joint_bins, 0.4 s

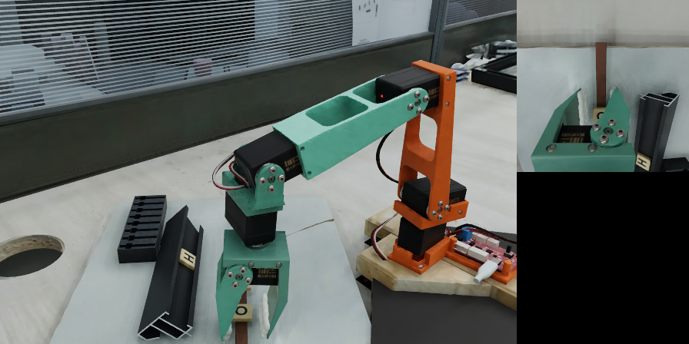R joints -38 2 9 69 -14, 139 110 32, 6 1 -100, 96 27 6, 21. Camera 53 400 298, 21 -88 -42, -97 -23 -1

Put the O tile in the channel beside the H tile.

128 138 122 128 128 25
